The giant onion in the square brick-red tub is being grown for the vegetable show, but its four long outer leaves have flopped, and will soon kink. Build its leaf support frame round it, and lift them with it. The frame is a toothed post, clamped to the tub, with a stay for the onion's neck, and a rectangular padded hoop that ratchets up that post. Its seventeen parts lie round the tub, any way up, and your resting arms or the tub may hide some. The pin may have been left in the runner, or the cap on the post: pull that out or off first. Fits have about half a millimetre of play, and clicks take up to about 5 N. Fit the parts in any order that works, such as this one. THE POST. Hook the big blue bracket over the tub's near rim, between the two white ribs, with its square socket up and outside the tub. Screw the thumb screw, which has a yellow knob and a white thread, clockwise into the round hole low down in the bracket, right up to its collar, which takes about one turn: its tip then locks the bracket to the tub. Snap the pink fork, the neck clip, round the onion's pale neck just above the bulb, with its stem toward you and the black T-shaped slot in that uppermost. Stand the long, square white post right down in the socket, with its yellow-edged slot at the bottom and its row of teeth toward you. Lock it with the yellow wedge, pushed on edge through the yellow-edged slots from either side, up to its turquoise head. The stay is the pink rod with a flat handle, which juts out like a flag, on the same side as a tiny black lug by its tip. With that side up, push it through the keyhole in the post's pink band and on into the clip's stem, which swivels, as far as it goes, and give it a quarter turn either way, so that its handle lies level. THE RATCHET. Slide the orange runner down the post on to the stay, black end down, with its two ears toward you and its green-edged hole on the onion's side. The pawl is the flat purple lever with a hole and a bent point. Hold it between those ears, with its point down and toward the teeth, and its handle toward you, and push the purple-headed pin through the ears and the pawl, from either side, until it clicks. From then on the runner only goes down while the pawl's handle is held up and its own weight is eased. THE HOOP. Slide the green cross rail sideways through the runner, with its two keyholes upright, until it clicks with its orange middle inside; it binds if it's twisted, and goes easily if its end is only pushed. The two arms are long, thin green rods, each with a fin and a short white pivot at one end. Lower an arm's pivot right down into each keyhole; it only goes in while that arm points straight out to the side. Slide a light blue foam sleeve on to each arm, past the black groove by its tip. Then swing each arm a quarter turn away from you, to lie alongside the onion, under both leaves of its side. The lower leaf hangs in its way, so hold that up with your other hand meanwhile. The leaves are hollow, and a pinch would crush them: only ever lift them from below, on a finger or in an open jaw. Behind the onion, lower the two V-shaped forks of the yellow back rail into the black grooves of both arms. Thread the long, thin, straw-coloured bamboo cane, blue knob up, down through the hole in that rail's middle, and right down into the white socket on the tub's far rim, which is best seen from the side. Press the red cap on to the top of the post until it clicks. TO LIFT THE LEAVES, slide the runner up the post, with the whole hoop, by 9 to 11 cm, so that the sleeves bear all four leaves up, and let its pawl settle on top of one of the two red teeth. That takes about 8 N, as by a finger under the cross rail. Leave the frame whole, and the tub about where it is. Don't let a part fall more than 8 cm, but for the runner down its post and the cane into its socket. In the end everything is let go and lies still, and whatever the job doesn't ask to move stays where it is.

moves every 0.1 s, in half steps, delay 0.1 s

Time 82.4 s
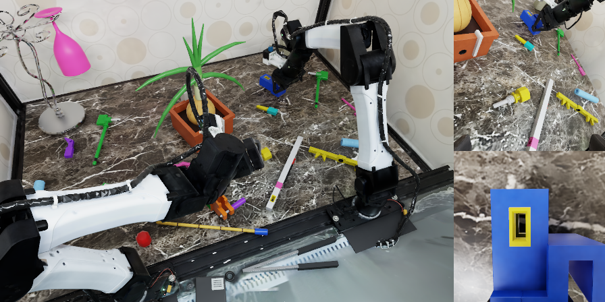C551 R546674462478595521574502567042 L507635364536544582584446493095

R497446514509502503490
R498446518511502504490
R495444520513502505490
R496450518513502505490
R498458512509502503490
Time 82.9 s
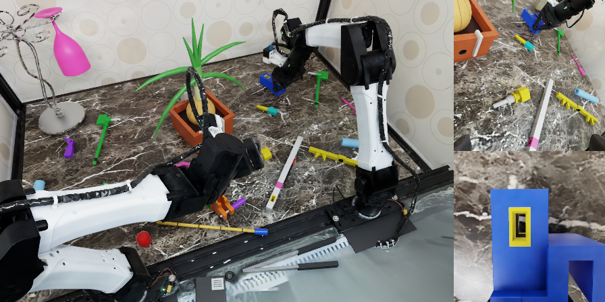C551 R546670463477595523574501567042 L507635364536544582584446493095

R499470510508500503490
R500486506
hold
R503508499
R503506499
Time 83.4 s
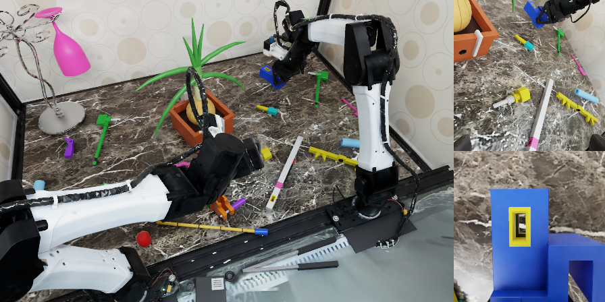C551 R545666464476594526574500567042 L507635364536544582584446493095

R503506499
R503506499
R501506498
R501506498
R499506497
R499506497
R501506498
R501506498
R501506498
R501504498
R500504500
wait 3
R493500483500494506490 L498498518491496497488
R490498463502488513490 L496494535483492494488
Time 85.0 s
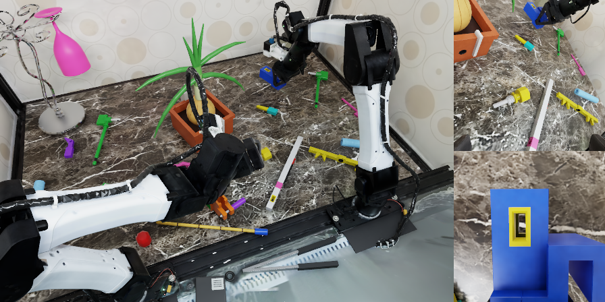C551 R545667464476594526574500568042 L507635364536545582584446493090

R481492440502478524490 L498494554470488489481
R470474434508472532490 L495500562460486486487
R461462442513470536490 L498510561454488486481
R460462446515470537490 L497518556450490485487
R462468451513472536490 L498524548450492485493
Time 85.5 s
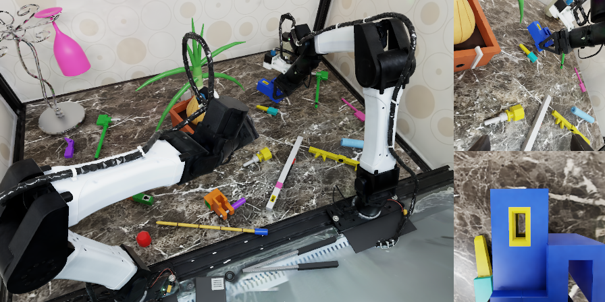C551 R542669448459589519562512577042 L507629380531554578579439511059

R463472449511472536490 L499526540452492485500
R467474455510474533490 L507540530462496489500
R468474459508476530490 L511552523470498494500
R469472462509476529490 L507550509478500497500
R470474460509478529490 L503536499484500497500
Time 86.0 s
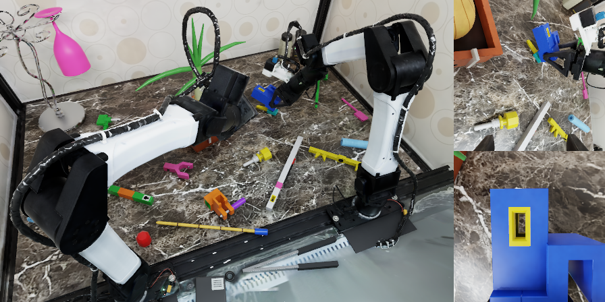C551 R537667437443581514548519586042 L509634389531566568575439525059

R469476455507478528490 L498514495489500496500
R470476453507478528490 L497506497493498495500
R469474449507474530490 L495506496493498495500
R467474442506472532490 L494506498493498495500
R463472430506468536490 L494506498494498498500
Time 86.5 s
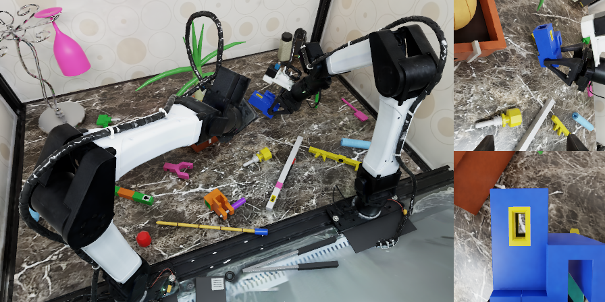C551 R534666426430571507533523592042 L509635389532567567574438527059

R459472418507466541490 L497504497
R464474439505472534490
R460470437505470535490
R460466433508468539490
R459466418504464542490
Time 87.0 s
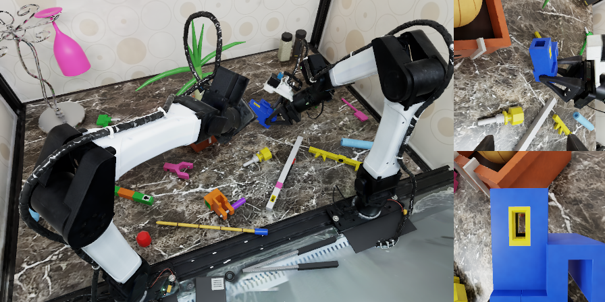C551 R530665415419559498516524596042 L508636388532568566574439528059

R459462418504464542490
R464460439505470535490
R469460449503474533490
R475464455503478529490
R479468457502480526490
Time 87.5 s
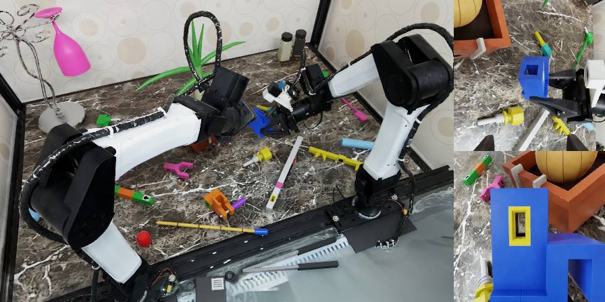C551 R525661403411543486495522597042 L508636388532568566574439528059

R482472460498482523490
R485474469498484518490
R486476472499486516490
R486478472497486516490
R488480468497486516490
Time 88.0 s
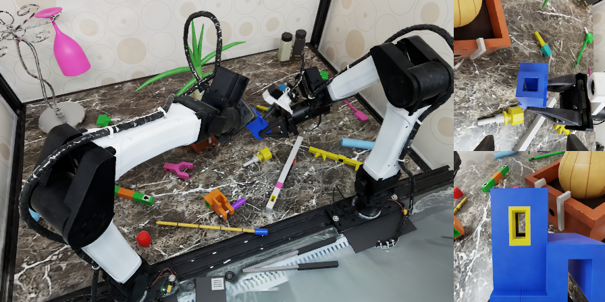C551 R523659400409538481488520597042 L508636388532568566574439528059

R488480468497486516490
R489482471495488513490
R491482476496490511490
R494484481497492509490
R495486483495494509490
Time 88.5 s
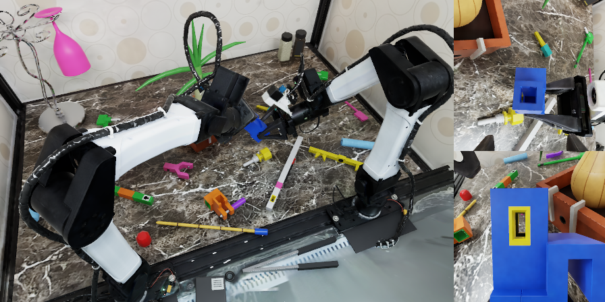C551 R522658398409534478484519597042 L508636388532568566574439528059

R497488484495494509490
R497488484494494506490
R496488486494494506490
R496490488494496504490
R497492490495496502490
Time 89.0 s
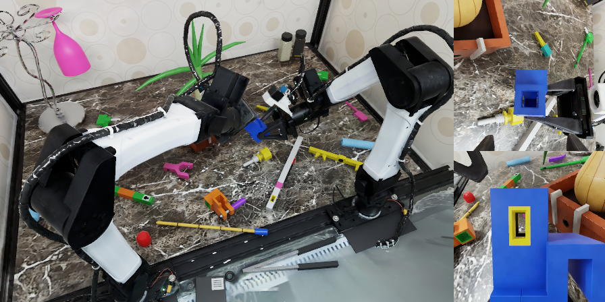C551 R521657396408532476481519596042 L508636388532568566574439528059

R499496496
hold
hold
R499498504
R498498506
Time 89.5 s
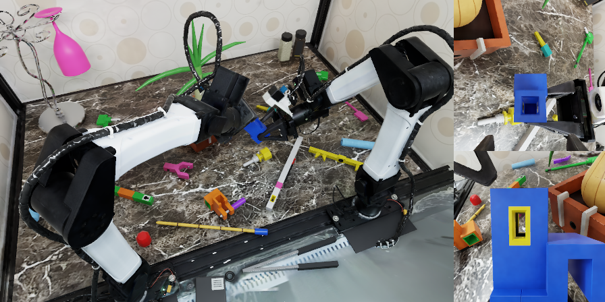C551 R521657395408531474481522596042 L508636388532568566574439528059

R498498506
R498498506
hold
hold
hold
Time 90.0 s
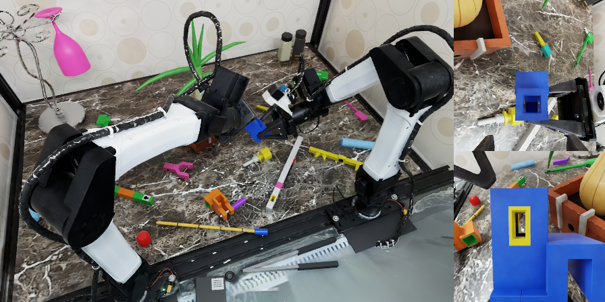C551 R521656396408531475480521596042 L508636388532568566574439528057

hold
L508512513499500497491
L515524524499500497491
L519530530
L517528529
L514518526
L512508525504502495500
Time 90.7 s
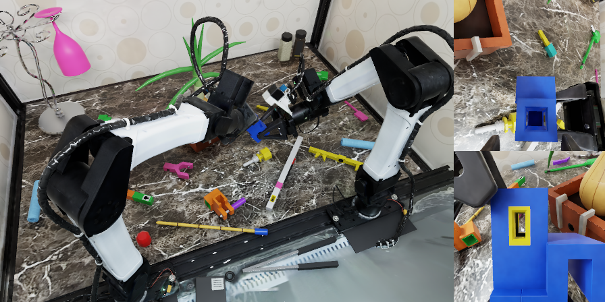C551 R521656396408531475480521596042 L511641392531570565575440529050

L512508521502502494500
L511508518
L511510517
L511512517
L510512514
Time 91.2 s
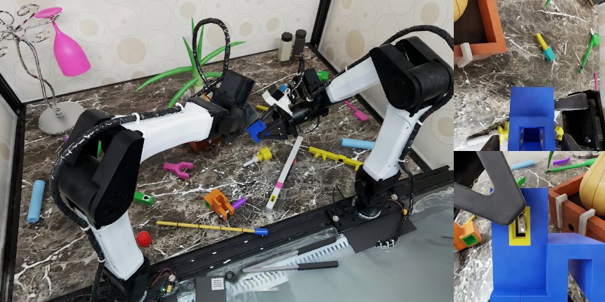C551 R521656396408531475480521596042 L512643395531569566574439529050

L507508511
L506504506
L505500504501502496490
L505502504501502496490
L506502502501502496495
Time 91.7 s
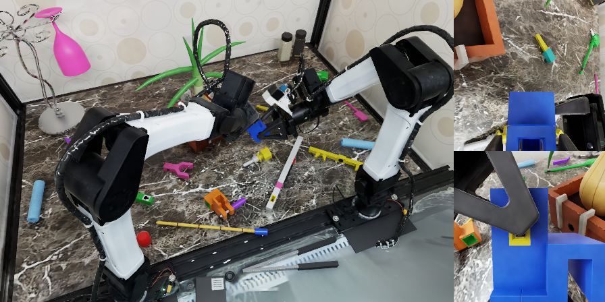C551 R521656396408531475480521596042 L513644397531568566573438529041

L504504501
L502506501
L501508498
L499510497497502501460
L499510497497502501460
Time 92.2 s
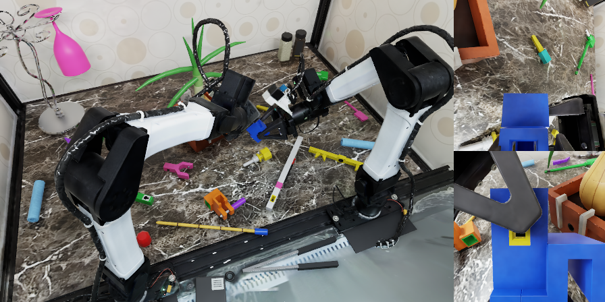C551 R521656396408531475481521596042 L512644397532568566573438529032

L505502498498502499470
L505502498498502499469
L505502498500502500469
L503502497
L503502499
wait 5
R505508504501504498490 L496496501497496508490
R509514510501506496490 L489490500497492516490
R507514509501506496514 L475480504495486528490
R508514507501506496514 L463472504491480537490
R526506509503504497513 L450466504491474544490
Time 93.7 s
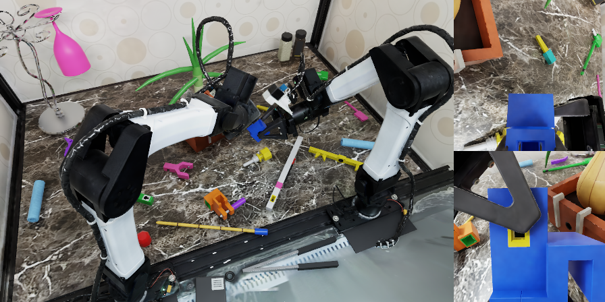C551 R521656397408531476481520596054 L513643398526572564577444531032

R549498511499504496500 L441462505493470544490
R566488512498506493500 L436460501495470545490
R571476508496506494500 L432462500495470545490
R566470493493510491509 L430462499497468545490
R561462483491516488509 L431460497496468547490
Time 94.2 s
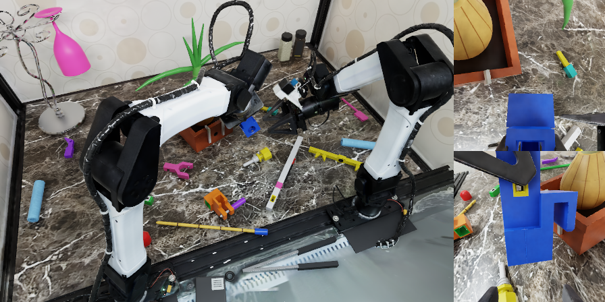C551 R530654402408534481486516598058 L507639400503579562584465541032

R561450483493524483513 L432458495497468545490
R564448486495532477508 L431456493497468545490
R570458488489542471512 L429454492497468545490
R574466490484548467509 L429454490497470545490
R577472493480552466513 L432460487499472544490
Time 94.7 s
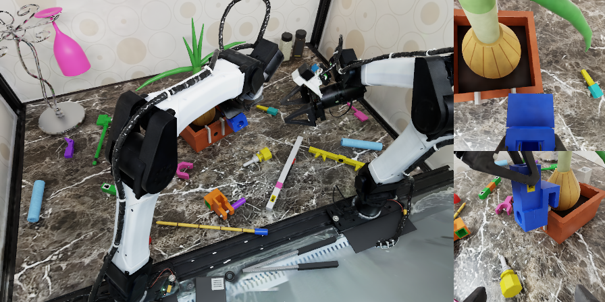C551 R541639402409542501505508600078 L502635403479579557584484552032

R578474495480552466509 L434468483500474542490
R579470498480554466513 L443488482501478534490
R578464502484554467509 L452506485503482527490
R578462502486554468505 L460498488505486521490
R572470500485550471500 L465490490507488517490
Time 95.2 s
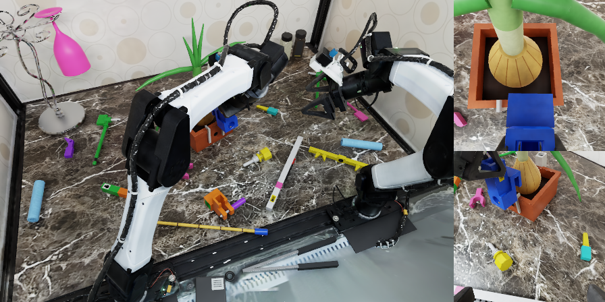C551 R554629403422556526535505594094 L497638402466578552581497558032

R562482498485542476500 L470476494510490514490
R554490496486538480500 L472474495510490514490
R548494496487534483500 L472474495510490514490
R544490496491530484500 L472472495510490514490
R539488499494526487500 L474474495509492512490
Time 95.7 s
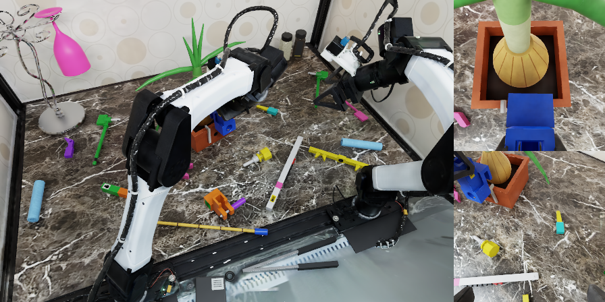C551 R561625404434565537552503586094 L497638402463577552580497560032

R532494499493522489500 L479476495507494511490
R529494497494520492500 L482480496506496508490
R529494497494520492500 L489482496504498506490
R530490498497520490500 L492484499
R530488500497522490500 L496488499
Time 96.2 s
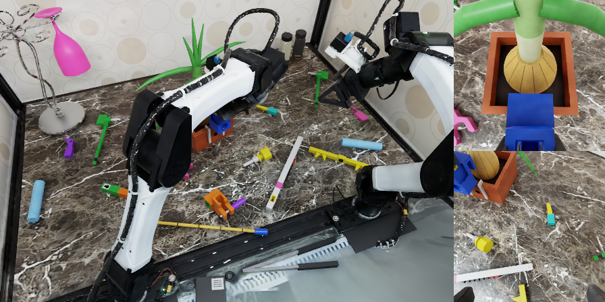C551 R565623404440569541558501582094 L494636401457573553579501562032

R526490498496518492500 L498490499
R522496499498516495500 L500490500
R518498498497514497500 L501492498
R518500498497512497500 L500496500
R516500497497512497500
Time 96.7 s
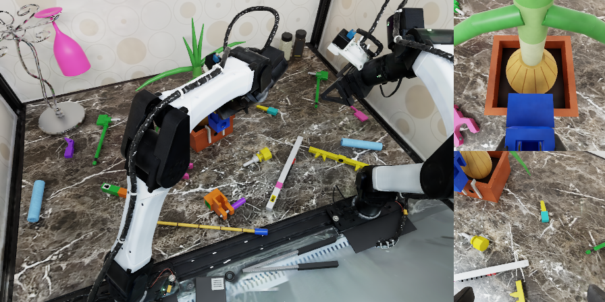C551 R566622404443570543560500580094 L494635401458573554579499562032

R516502497497510497500 L502504501
R511500498499508497500 L502506501
R509500499499506497500 L502506501
R504500499 L502506501
L502504501
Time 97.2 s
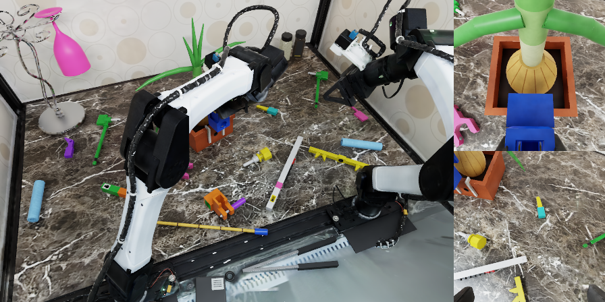C551 R568622404446571545564500577094 L494635401458573554579499562032

L502504501
L502504501
L504504501
L504504501
L503504499
L502504501
L502504501
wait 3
L503504499
L505504498
L505510498
L505514498
L505514498
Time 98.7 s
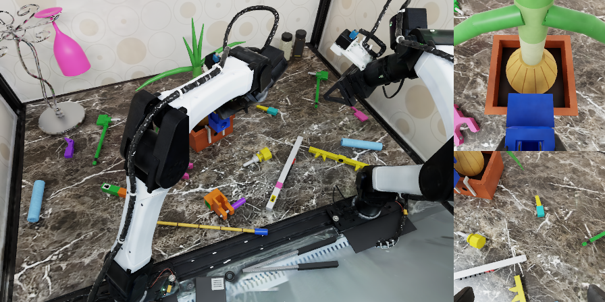C551 R568622404446571545564500577094 L494635401458573554579500562032

L504510499
L504504499
L504504499
L505504498
L505504498
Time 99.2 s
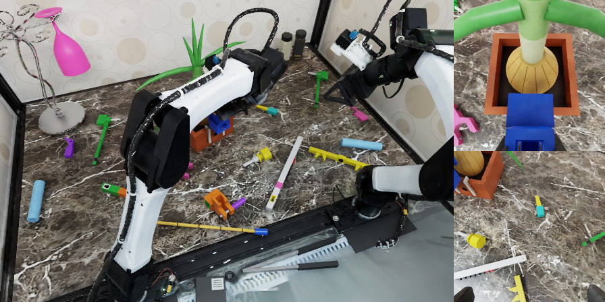C551 R568622404446571545564500577094 L494636401458573554579500561032

L503504497
L503504499
hold
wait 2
L502504501
L502508501
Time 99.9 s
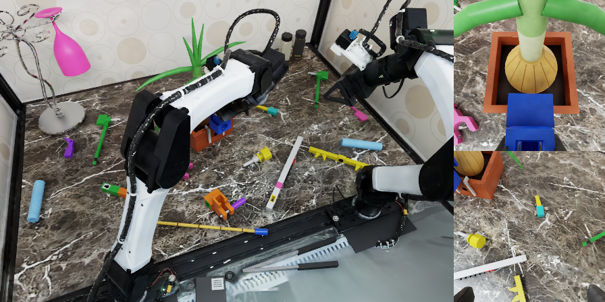C551 R568622404446571545564500577094 L494636401458573554579500562032

L502510501
L500512500
L500514500
L500514500
L500516500
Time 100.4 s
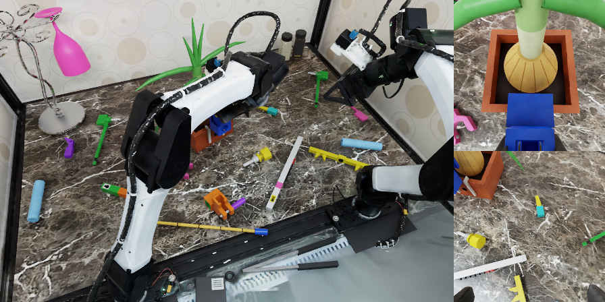C551 R568622404446571545564500577094 L495639401458574554579500562032

L501518503
L501516503
L499516504
L496516505
L494518506
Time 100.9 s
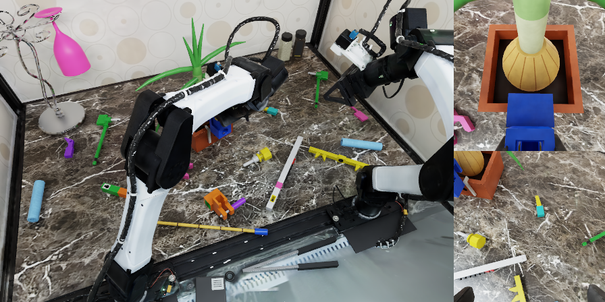C551 R568622404446571545564500577094 L495642401458574553579500562032

L495514509
L495514507
L495514507
L499516504
L499516504
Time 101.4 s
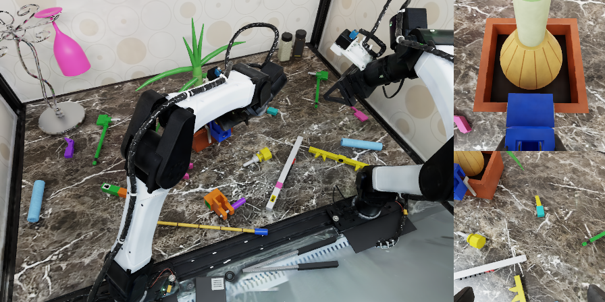C551 R568622404446571545564500577094 L495645401458574553579500562032

L499516502
L499518504501500503490
L499520504
L499524504
L499528502501500503490
